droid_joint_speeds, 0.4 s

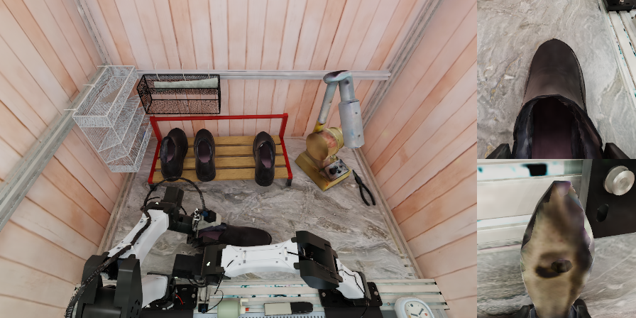R joints 85 129 105 -53 15 -94, 80 179 47, 27 20 -94, 1 98 21, 33. L joints -6 71 37 -49 57 81, 177 144 119, -1 -84 -54, -100 1 0, 68. Camera -120 78 871, 64 -2 -77, -1 -100 1

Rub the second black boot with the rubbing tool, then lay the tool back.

[-0.09, -0.29, -0.33, -0.11, -0.23, 0.12, 1.00, 0.00, 0.00, 0.00, 0.00, 0.00, 0.00, 0.70]
